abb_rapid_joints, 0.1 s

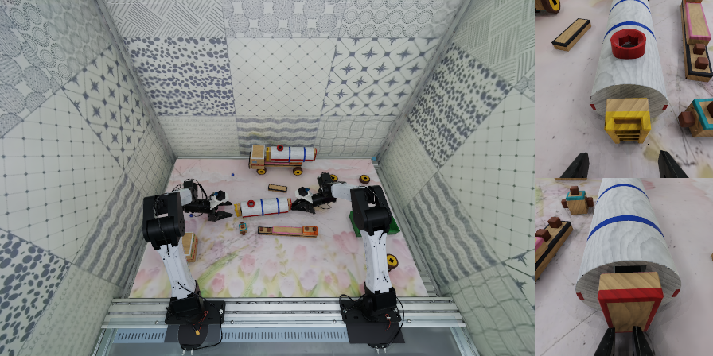R joints 10 136 90 -32 -65 -78, 420 -72 21, -7 91 -41, 100 8 0, 13. L joints 10 120 73 -41 60 91, 391 225 48, 16 -87 -47, -99 -16 -4, 54. Camera -112 59 894, 63 -1 -78, -1 -100 0
T_ROB_R: MoveAbsJ [9.9,136.1,89.7,-32.1,-65.4,-77.9], vmax, fine, tool0;
T_ROB_R: g_MoveTo 12.7;
T_ROB_L: MoveAbsJ [10.4,120.2,73.4,-40.6,60.5,91.0], vmax, fine, tool0;
T_ROB_L: g_MoveTo 54.4;

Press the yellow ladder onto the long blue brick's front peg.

T_ROB_R: MoveAbsJ [9.9,135.8,89.5,-31.9,-65.3,-77.7], vmax, fine, tool0;
T_ROB_R: g_MoveTo 12.0;
T_ROB_L: MoveAbsJ [11.0,125.1,75.5,-43.7,62.4,95.5], vmax, fine, tool0;
T_ROB_L: g_MoveTo 55.6;
